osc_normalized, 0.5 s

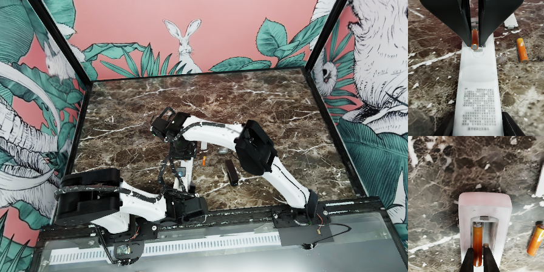R 252 94 35, 6 -2 -100, -12 -99 1, 9. L 152 104 13, 80 -12 -59, -15 -99 0, 48. Camera -155 38 853, 52 -3 -85, -8 -100 -2

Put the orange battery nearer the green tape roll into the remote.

[0.034, 0.013, 0.018, 0.010, 0.013, 0.002, 0.93, 0.000, 0.000, 0.000, 0.000, 0.000, 0.000, 0.90]
